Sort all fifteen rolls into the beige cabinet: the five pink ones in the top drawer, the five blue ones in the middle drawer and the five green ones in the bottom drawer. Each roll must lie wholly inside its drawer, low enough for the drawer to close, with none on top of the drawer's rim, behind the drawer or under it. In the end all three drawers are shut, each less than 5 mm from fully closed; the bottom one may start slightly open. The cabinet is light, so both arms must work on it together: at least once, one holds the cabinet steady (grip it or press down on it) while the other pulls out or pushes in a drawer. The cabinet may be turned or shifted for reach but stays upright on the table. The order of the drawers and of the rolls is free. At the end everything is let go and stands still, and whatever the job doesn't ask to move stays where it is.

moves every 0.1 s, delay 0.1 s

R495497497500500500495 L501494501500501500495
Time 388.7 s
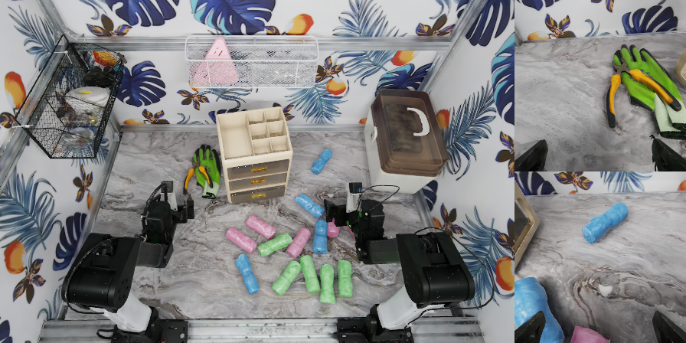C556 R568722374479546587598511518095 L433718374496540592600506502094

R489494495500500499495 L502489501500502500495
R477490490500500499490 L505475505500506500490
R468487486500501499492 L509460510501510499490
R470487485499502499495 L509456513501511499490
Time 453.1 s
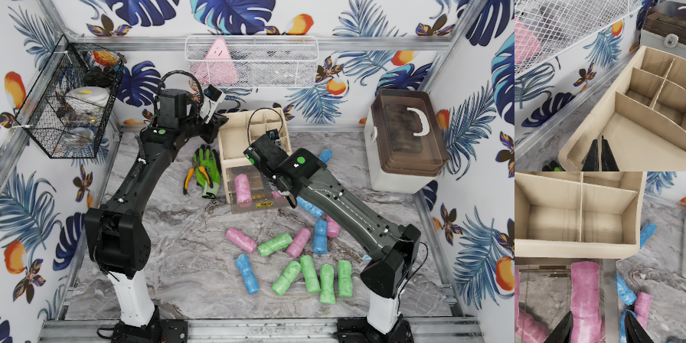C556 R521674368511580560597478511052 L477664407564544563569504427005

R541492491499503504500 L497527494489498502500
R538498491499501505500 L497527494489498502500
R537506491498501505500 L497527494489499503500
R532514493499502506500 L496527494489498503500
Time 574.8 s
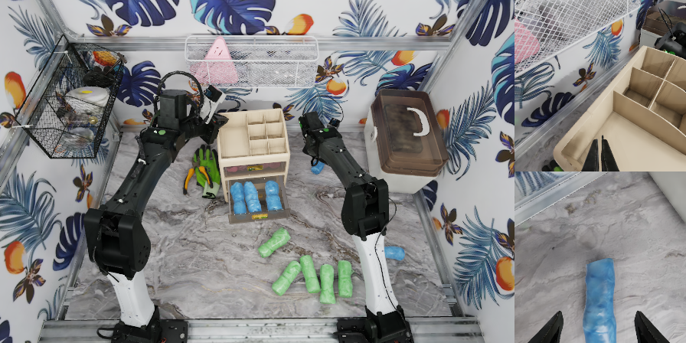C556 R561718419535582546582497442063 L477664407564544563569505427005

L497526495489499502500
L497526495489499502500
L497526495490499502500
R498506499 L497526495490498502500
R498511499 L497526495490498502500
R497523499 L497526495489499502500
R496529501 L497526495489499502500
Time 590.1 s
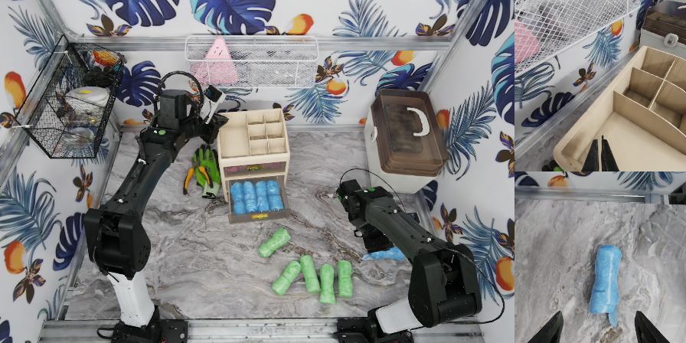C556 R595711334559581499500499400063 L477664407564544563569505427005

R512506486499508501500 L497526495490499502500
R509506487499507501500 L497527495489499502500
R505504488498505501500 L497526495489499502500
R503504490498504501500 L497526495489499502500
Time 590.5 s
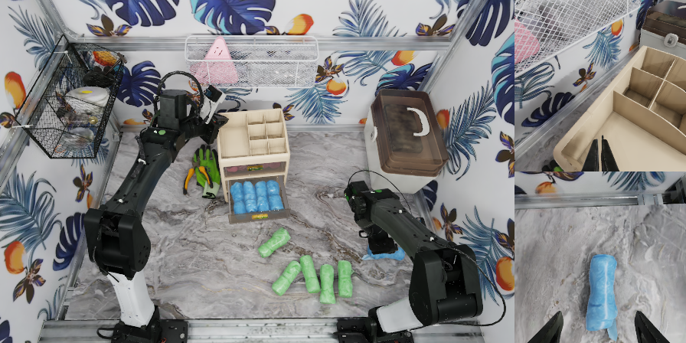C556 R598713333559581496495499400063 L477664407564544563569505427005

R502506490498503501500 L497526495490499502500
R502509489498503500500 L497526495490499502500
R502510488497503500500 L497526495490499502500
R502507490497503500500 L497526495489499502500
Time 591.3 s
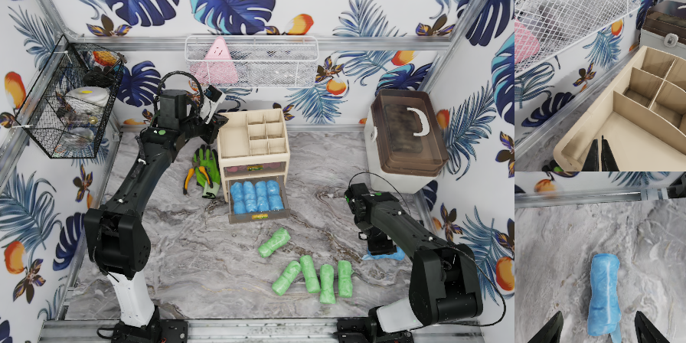C556 R598716333559581498494502400063 L477664407564544563569505427005

R502503488495502500500 L497527495489498502500
R502502488495502500500 L497526495489499502500
R502502488495502500500 L497526495489499502500
R502502488495502500500 L497526495490499502500
R502502488495502500500 L497526495490499502500
R502502488495502500500 L497526495489499502500
R502502488495502500500 L497526495489499502500
R502502488495502500500 L497526495490499502500
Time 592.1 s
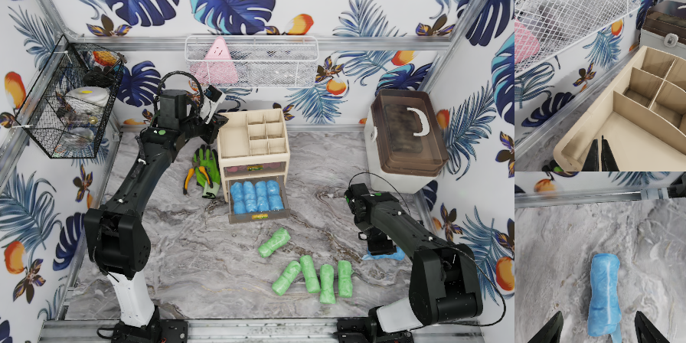C556 R598716333559581498494501400063 L477664407564544563569505427005

R501501490496502500500 L497526495490499502500
R500501493497502500500 L497527495489498502500
R500501494 L497527495489498502500
R500501495 L497526495489499502500
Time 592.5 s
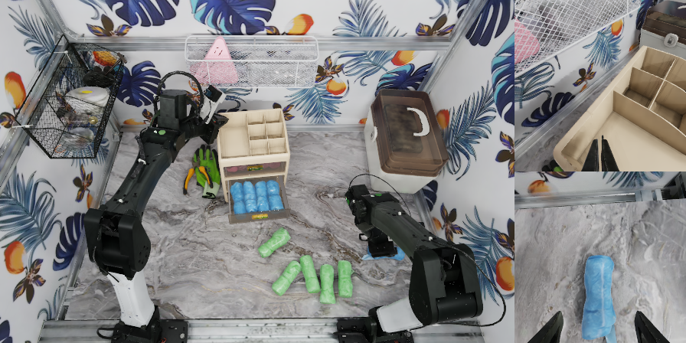C556 R599716332559581495492500400063 L477664407564544563569505427005

R500500496 L497526495490499502500
R500500496 L497526495490499502500
R500500496 L497527495489499502500
R500500496 L497526495489499502500
R500501496 L497526495489499502500
R500501497 L497526495490499502500
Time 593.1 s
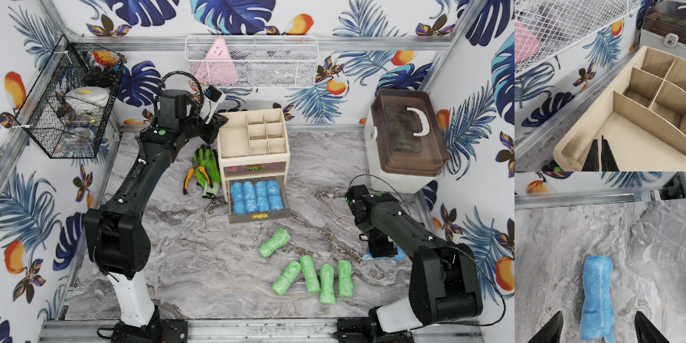C556 R599716331559580494492499400063 L477664407564544563569505427005

R499501498 L497526495490499502500
L497526495490499502500
L497526495490498502500
R499503499499500499500 L497527495489499502500
R499505500499500498500 L497526495489499502500
R499511502499500494500 L497526495489499502500
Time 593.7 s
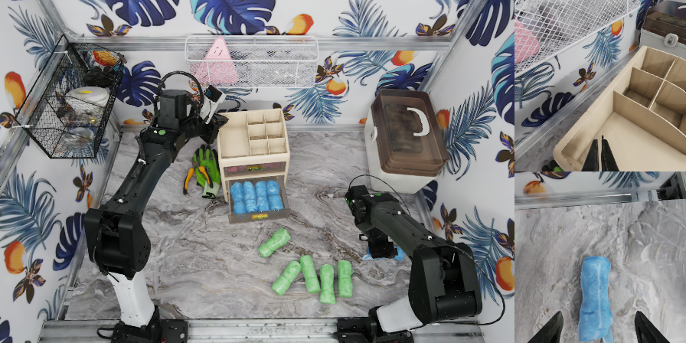C556 R599717331559580493491498400063 L477664407564544563569505427005

R499516504499499490500 L497526495490499502500
R500522507500499488500 L497526495490499502500
R502525510503499488500 L497526495489499502500
R504523510505499491500 L497527495489499502500
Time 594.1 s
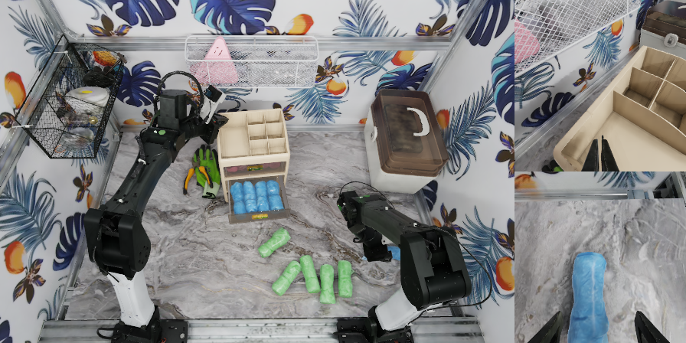C556 R599724330565575488491492401063 L477664407564544563569505427005

R504521510506499494500 L497526495490498502500
R503517510507499496500 L497527495490498502500
R503515510506499497500 L497526495490499502500
R503512509505499497500 L497526495489499502500
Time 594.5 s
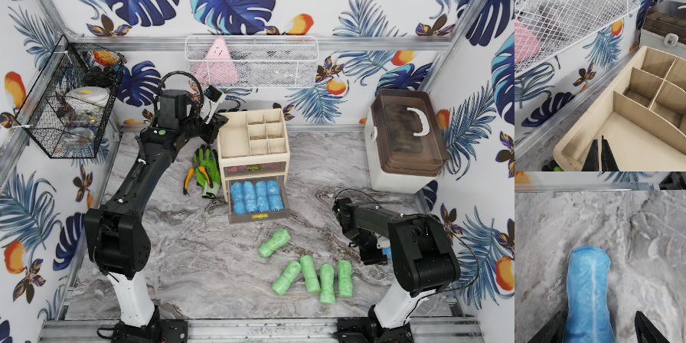C556 R599731330567573489490494401063 L477664407564544563569505427005

R503509509504498498500 L497526495490499502500
R502505508504498498500 L497526495490499502500
R502501507503498497500 L497526495490499502500
R502500506502498497495 L497527495489499502500
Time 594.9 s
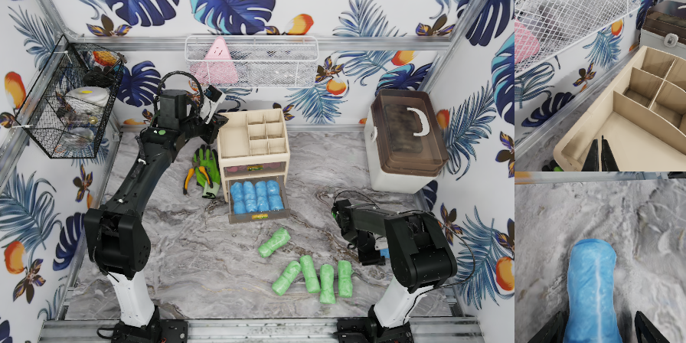C556 R599734331567573491490496401063 L477664407564544563569505427005

R503499505502498497495 L497526495489499502500
R502498505502498497490 L497526495490499502500
R502498504502498497490 L497527495489499502500
R502498504501498497490 L497527495489498502500
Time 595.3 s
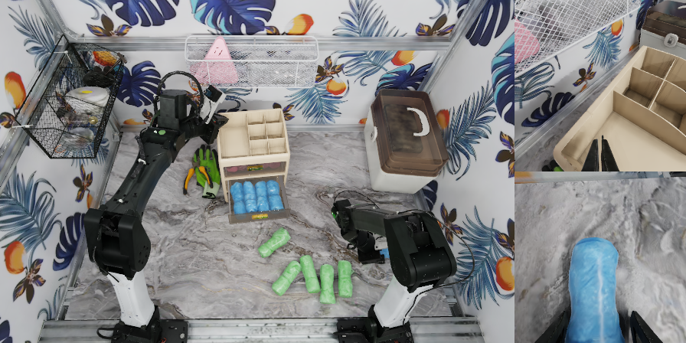C556 R599734331567573491490497401051 L477664407564544563569505427005

R503498504501498497490 L497526495490498502500
R503498504501498497490 L497526495489499502500
R502498504501498497490 L497526495489499502500
R502498504501498498490 L497526495490499502500
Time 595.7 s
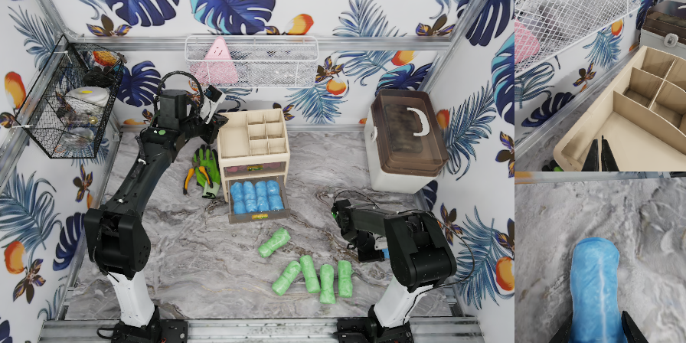C556 R599734331568573491490497401038 L477664407564544563569505427005

R502498504501498498490 L497526495490499502500
R502498504501498498490 L497526495490499502500
R502498504501498498490 L497526495490499502500
R502498504501498498490 L497527495489499502500
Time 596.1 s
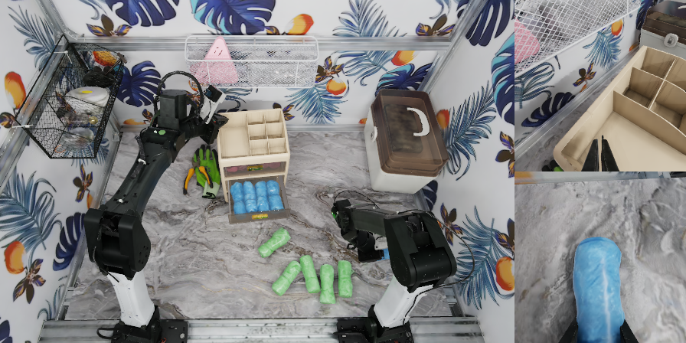C556 R599734331568573491490497401028 L477664407564544563569505427005

R502498503501498498490 L497526495490499502500
R502498503501498498495 L497526495489499502500
R502498502501499498495 L497526495490499502500
R501492501501499498495 L497527495490499502500
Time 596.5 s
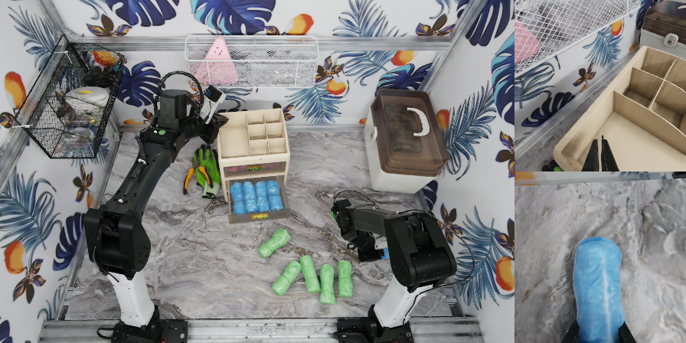C556 R599734332568573492491498400027 L477664407564544563569505427005

R501486501500499498505 L497527495489499502500
R497481502500496499500 L497526495489499502500
R494477503501493499500 L497527495489498502500
R478468508502486500500 L497527495490498502500
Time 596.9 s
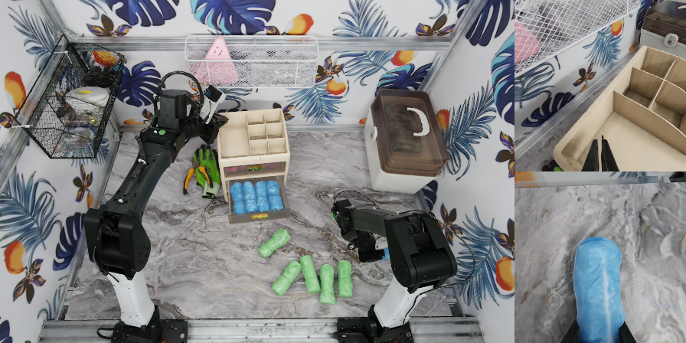C556 R599732331568573493492497400027 L477664407564544563569505427005

R464463511502481501500 L497526495490499502500
R452458513501476501500 L497526495489499502500
R448455513501476502500 L497527495489499502500
R449455510499476502500 L497526495490499502500
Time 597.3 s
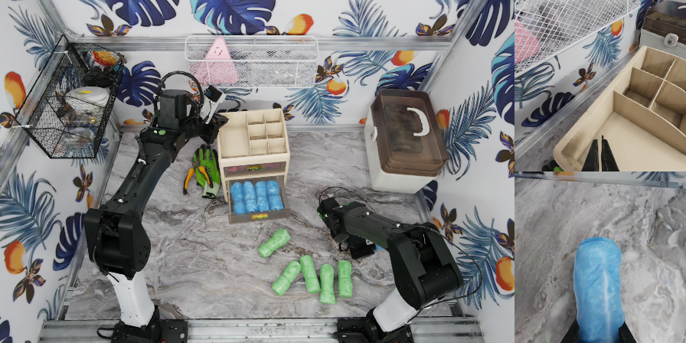C556 R585722336566574512516501401027 L477664407564544563569505427005

R450454508498476501500 L497526495490499502500
R452456507498475501500 L497526495490499502500
R454456506497475501500 L497527495489499502500
R456458507498475502500 L497526495489499502500
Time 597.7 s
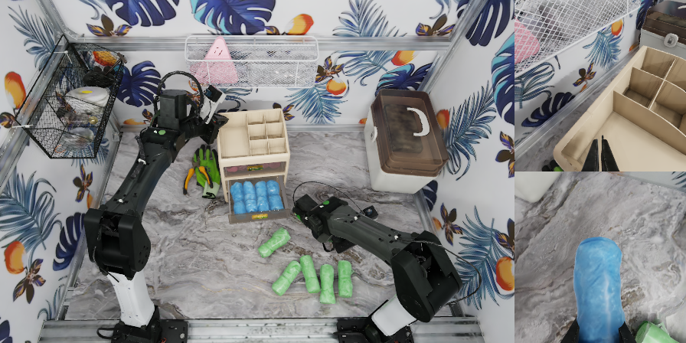C556 R567710341559575530542502409027 L477664407564544563569505427005

R456459509498474502500 L497526495490499502500
R458463509498475502500 L497526495490498502500
R459466509498476502500 L497527495489498502500
R467473506498480502500 L497526495489499502500
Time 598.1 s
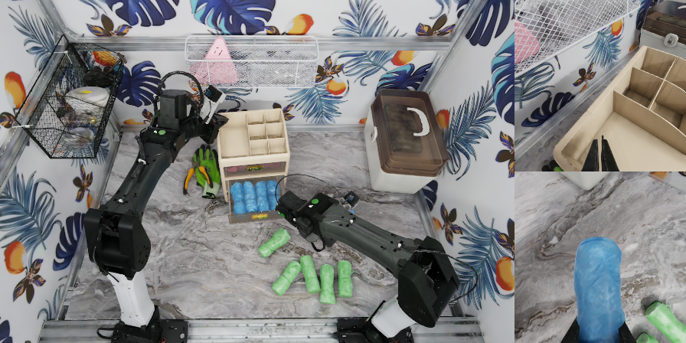C556 R554700345549576543563503423027 L477664407564544563569505427005

R466477507498480501500 L497526495490499502500
R463479508498479501500 L497526495489499502500
R464481508498481502500 L497527495489499502500
R460483510498480503500 L497526495490499502500
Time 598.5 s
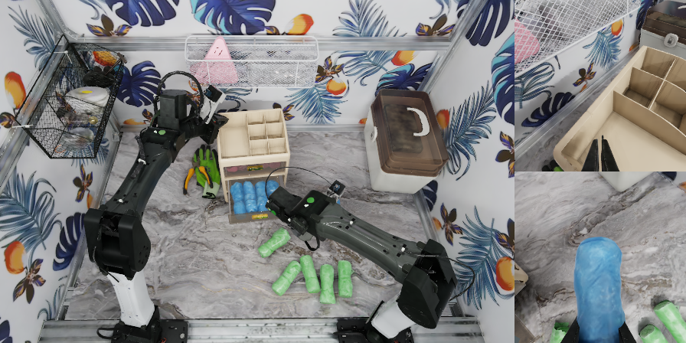C556 R544694347540576551577502436027 L477664407564544563569505427005

R456485511498479503500 L497526495490499502500
R457487511499481504500 L497526495490499502500
R453487512500480505500 L497526495490499502500
R450487513500479505500 L497526495489499502500
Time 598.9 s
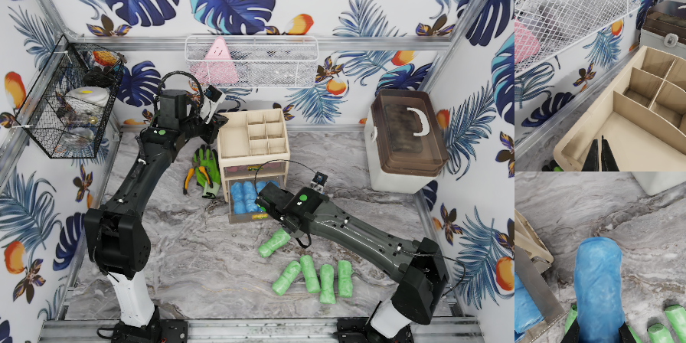C556 R534691350531577555587500451027 L477664407564544563569505427005

R451487513500480505500 L497527495489499502500
R448488514500480506500 L497526495490499502500
R446488514500479506500 L497526495490498502500
R447489513500480506500 L497526495490498502500
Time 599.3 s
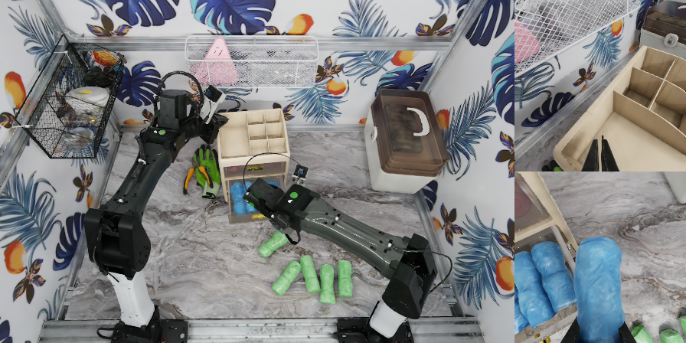C556 R523689353521578558594499467027 L477664407564544563569505427005

R444489513500479507500 L497527495489499502500
R443490513500478507500 L497526495489499502500
R442490513501479507500 L497526495490499502500
R444490512501479507500 L497526495490499502500
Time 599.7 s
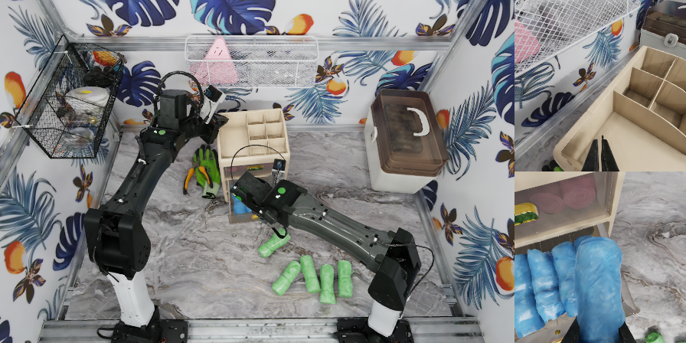C556 R511689357511580559598499482027 L477664407564544563569505427005

R448491511501481507500 L497527495489499502500
R453490509501483507500 L497526495489499502500
R458490508501485508500 L497527495489499502500
R464493507501487508500 L497526495490499502500
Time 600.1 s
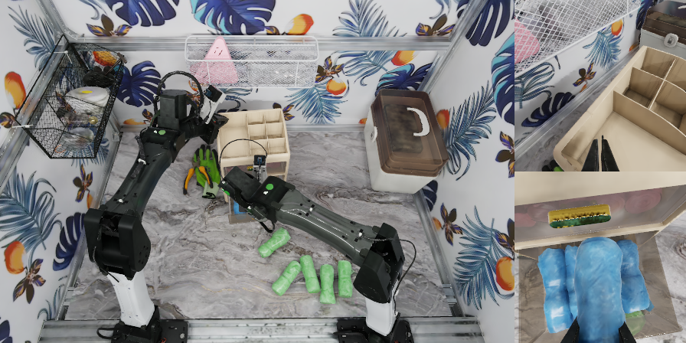C556 R500690360501581559600499499027 L477664407564544563569505427005

R469494507501489508500 L497526495490498502500
R472495507502491508500 L497527495489498502500
R475495507502493508500 L497526495489499502500
R478496507502495508500 L497526495490499502500
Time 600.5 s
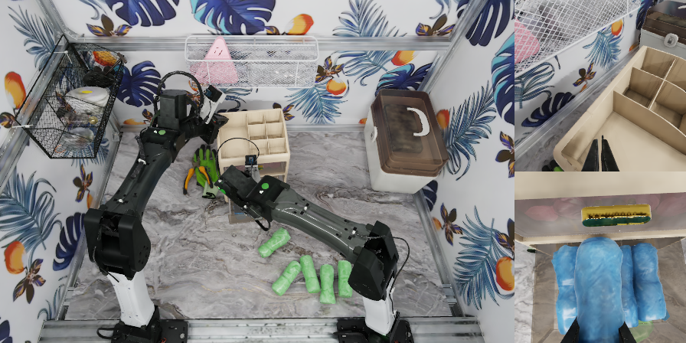C556 R496692361497582558600499506027 L477664407564544563569505427005

R481498506502496508500 L497526495490499502500
R483500506502496508500 L497526495489499502500
R484500505502497507500 L497527495489499502500
R485498503501497507500 L497526495490499502500
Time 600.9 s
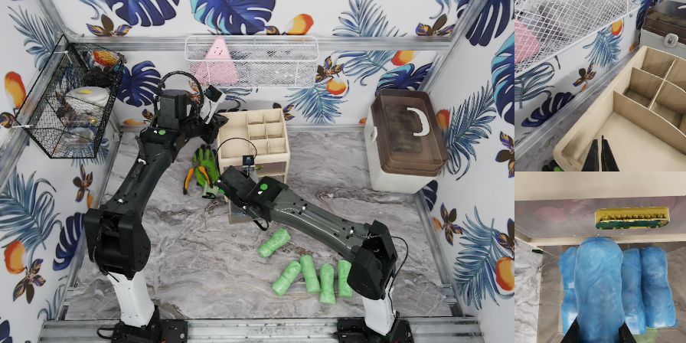C556 R495693361495581558600500508027 L477664407564544563569505427005

R485494504502498507500 L497526495490499502500
R485494503502498507500 L497526495489499502500
R486494503502498507500 L497527495489499502500
R486495503501498507500 L497526495490499502500
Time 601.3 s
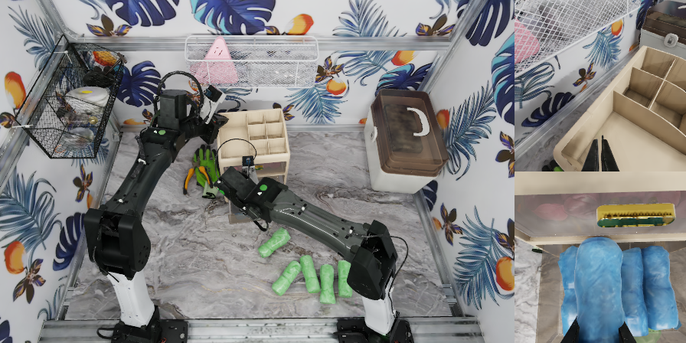C556 R494693361495581558600501508027 L477664407564544563569505427005

R487495503501498507500 L497526495490499502500
R487495503501498506500 L497527495489498502500
R487495503501498506500 L497526495490498502500
R487495503501498506500 L497526495490499502500
R487495503501498506500 L497527495489499502500
R487495503501498506500 L497526495489499502500
R488495503501498506500 L497526495489499502500
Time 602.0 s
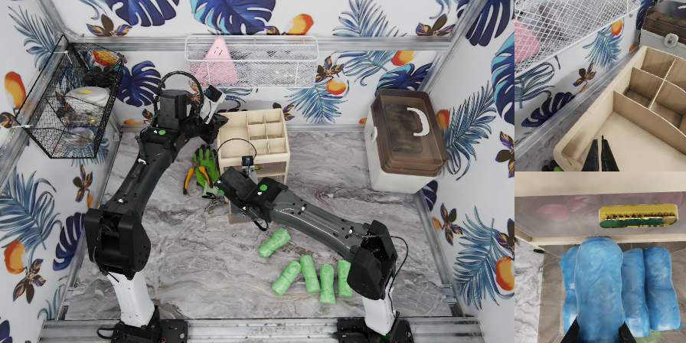C556 R493693361493581558600502509027 L477664407564544563569505427005

R490494502502498505500 L497526495490499502500
R493494502502499504500 L497527495490499502500
R495495501 L497527495489499502500
R497496500 L497527495489499502500
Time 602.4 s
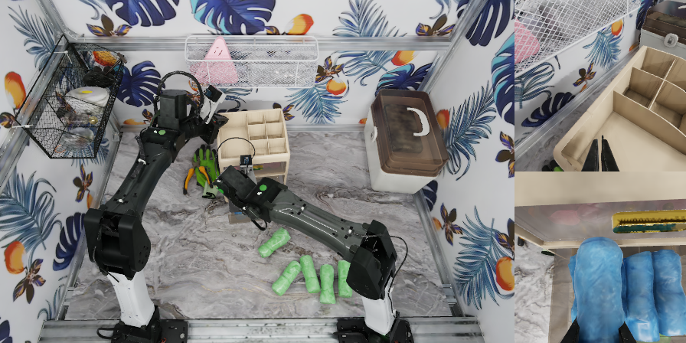C556 R492693362490580559599505510027 L477664407564544563569505427005

R498497500 L497527495489499502500
R498497500 L497526495490498502500
R498497500 L497526495490498502500
R498498499 L497527495489499502500
R499497499 L497526495489499502500
R499497499 L497526495490499502500
R499498500 L497526495490499502500
R499498499 L497526495489499502500
R498497499 L497527495489499502500
R498503499 L497526495490499502500
R497508498 L497526495490499502500
R497517500 L497527495489499502500
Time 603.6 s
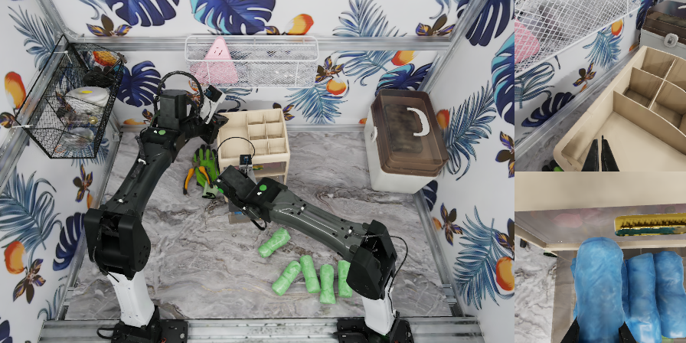C556 R491693362490580559599506510027 L477664407564544563569505427005

R498523501 L497527495489499502500
R498523505 L497526495490498502500
R496521508 L497526495490498502500
R495516511 L497527495489499502500
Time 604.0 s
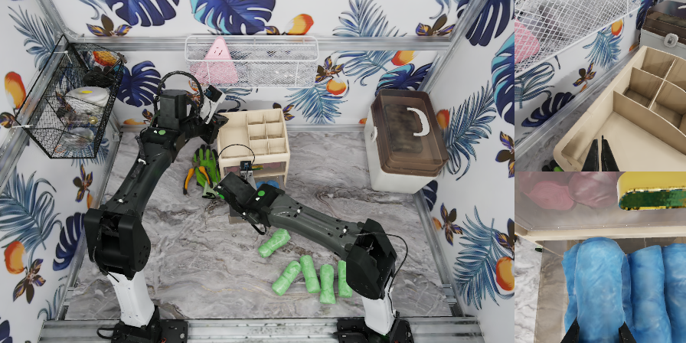C556 R491700362490581558599505510027 L477664407564544563569505427005

R496513513 L497526495489499502500
R499510509 L497526495490499502500
R500508504 L497526495490499502500
R500507500 L497526495489499502500
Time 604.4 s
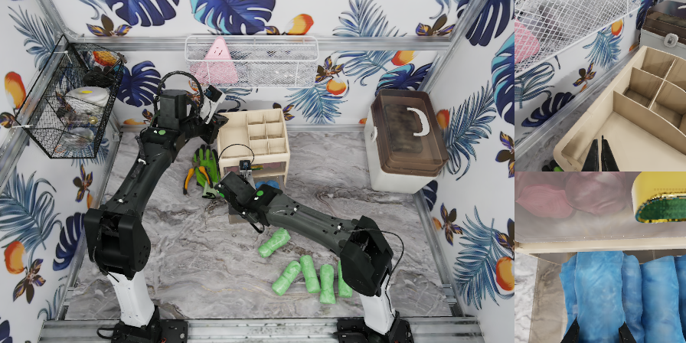C556 R490703366489579560599507510027 L477664407564544563569505427005

R501506499 L497526495489499502500
R501506499498499499514 L497526495490499502500
R501506499498500499512 L497527495489499502500
R501506499498500499507 L497526495490499502500
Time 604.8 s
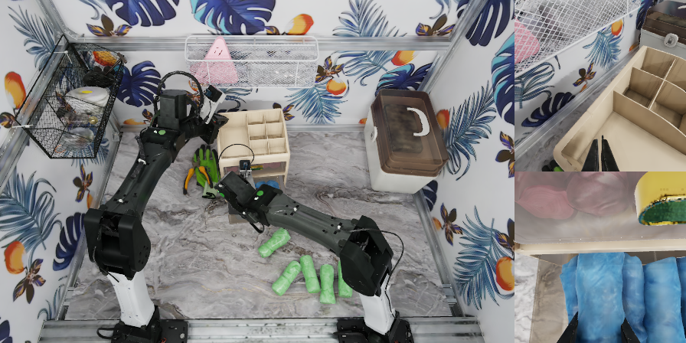C556 R490703366488579560599507510039 L477664407564544563569505427005

R502506498 L497526495490499502500
R502506498 L497527495489498502500
R502506498 L497527495489498502500
R503501498 L497526495490499502500
R503497498 L497526495490499502500
R504485496 L497527495489499502500
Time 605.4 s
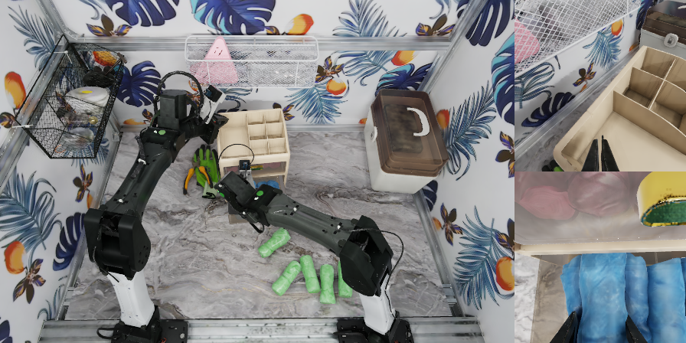C556 R490703366488579560599507510039 L477664407564544563569505427005

R504474496 L497526495489499502500
R503472496 L497526495489499502500
R503476496 L497526495490499502500
R505487495499500499495 L497526495490499502500
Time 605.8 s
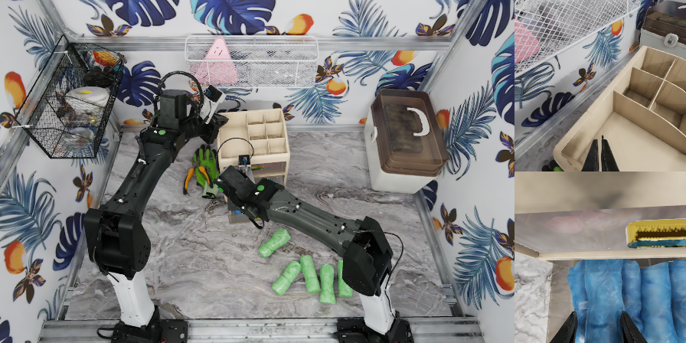C556 R490696366489579560599507510039 L477664407564544563569505427005

R505492495499500499495 L497527495489499502500
R503494496499500500490 L497527495489499502500
R502493497500500501490 L497526495490499502500
R501492498500500501490 L497526495490498502500
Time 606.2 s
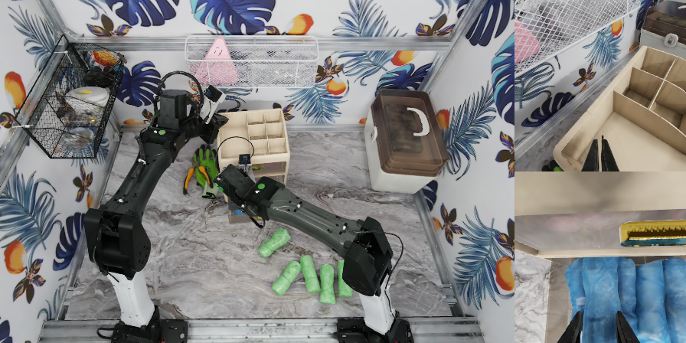C556 R491696365490580559599505510026 L477664407564544563569505427005

R501492498500500501490 L497526495490498502500
R501492498500500501490 L497526495489499502500
R500492498501500502493 L497527495489499502500
R500491498 L497526495490499502500
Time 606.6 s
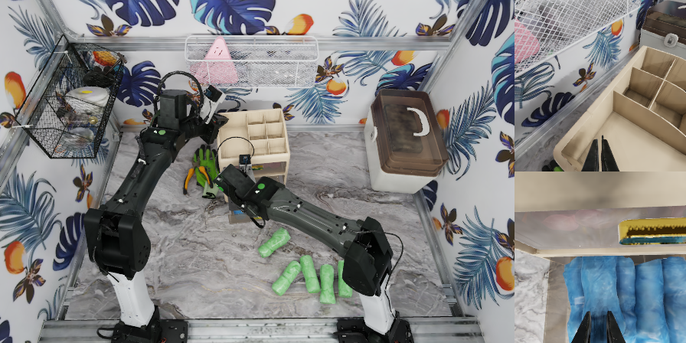C556 R491696365490581558599505510013 L477664407564544563569505427005

R500491498 L497526495490499502500
R500491498 L497527495489499502500
R500491499 L497527495489499502500
R500491498 L497527495489499502500
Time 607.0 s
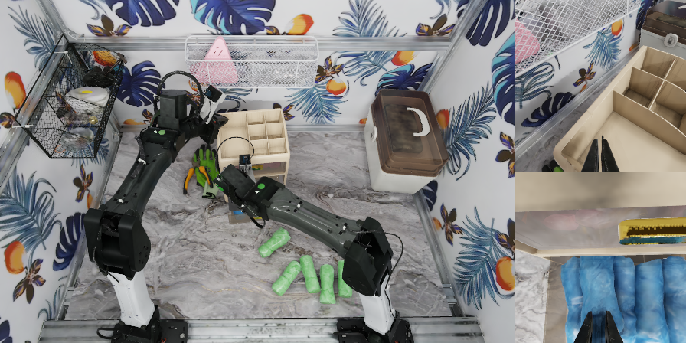C556 R491696365490581558599505510012 L477664407564544563569505427005

R500491499 L497526495490499502500
R500498499 L497527495490499502500
R500504500 L497527495489498502500
R499515500 L497526495490498502500
R498523501 L497526495489499502500
R498523501 L497526495489499502500
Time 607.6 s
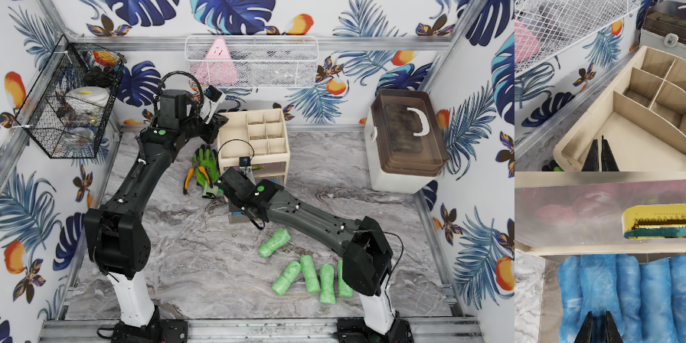C556 R491701365490580559599505510012 L477664407564544563569505427005

R498521501 L497526495490499502500
R496510502 L497526495490499502500
R498508501 L497527495489499502500
R499507500 L497527495489499502500
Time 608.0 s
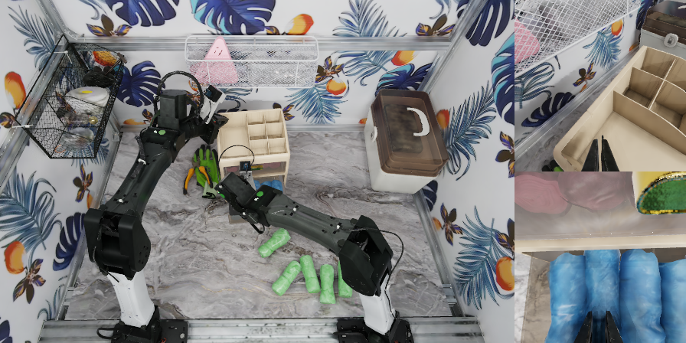C556 R490704366489579560599506510012 L477664407564544563569505427005

R500507499 L497527495489499502500
R500508499 L497526495490499502500
R500508498 L497526495490499502500
R500508498 L497526495490498502500
